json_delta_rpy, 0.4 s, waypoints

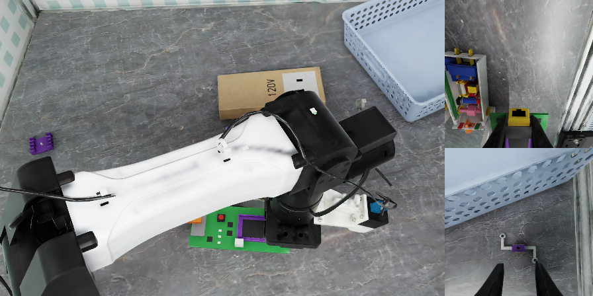R 425 -452 48, 59 6 -80, 9 -100 0, 34. L 182 -24 131, -3 5 -100, -100 2 3, 26. Camera -1 5 713, 47 11 -88, 6 -99 -9

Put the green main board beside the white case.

{"right": {"position": {"x": -0.1, "y": -0.2, "z": 0.0}}, "left": {"position": {"x": -13.8, "y": -12.0, "z": -63.0}, "rotation": {"roll": -3.0, "pitch": -1.7, "yaw": 1.5}, "grip": 0.17}}
